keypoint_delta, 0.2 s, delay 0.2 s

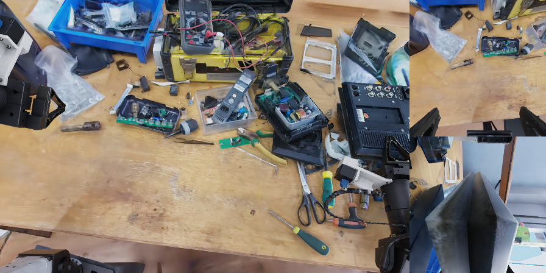R 387 539 228, 9 8 99, -3 -100 8, 34. L -291 398 248, 9 88 47, 98 1 -22, 93. Camera 701, 0 91 42, 100 0 0

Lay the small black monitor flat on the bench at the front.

R497479485497443505498510496
